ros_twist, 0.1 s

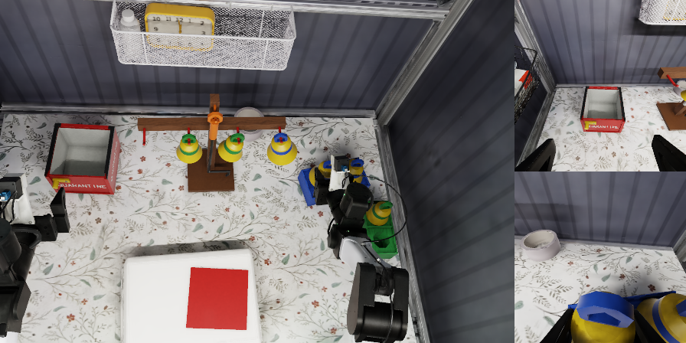R 506 -348 122, 93 8 -36, 9 -100 2, 53. L 357 305 337, 93 0 -35, 0 -100 0, 92. Camera 2 -2 1205, 42 -13 -90, -6 -99 12

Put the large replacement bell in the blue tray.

right_twist: {linear: {x: -0.002, y: 0.001, z: -0.027}, angular: {x: 0.00, y: 0.00, z: 0.00}}
right_gripper: {position: 0.011}
left_twist: {linear: {x: 0.000, y: 0.000, z: 0.000}, angular: {x: 0.00, y: 0.00, z: 0.00}}
left_gripper: {position: 0.092}
